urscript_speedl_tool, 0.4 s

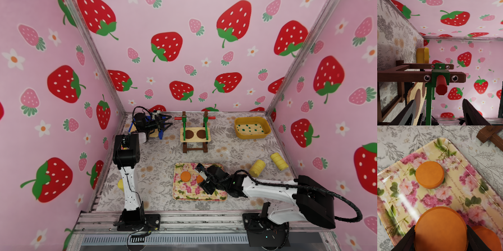R 73 819 297, -50 77 39, 61 0 79, 59. L -120 725 642, 94 0 33, 0 -100 2, 62. Camera 893, 0 77 64, 100 0 0

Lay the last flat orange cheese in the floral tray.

speedl(in_tool([-0.061, -0.027, 0.031, -0.03, 0.05, 0.06]), a=5) # right
rq_move(134) # right
speedl(in_tool([0.000, 0.000, 0.000, 0.00, 0.00, 0.00]), a=5) # left
rq_move(89) # left
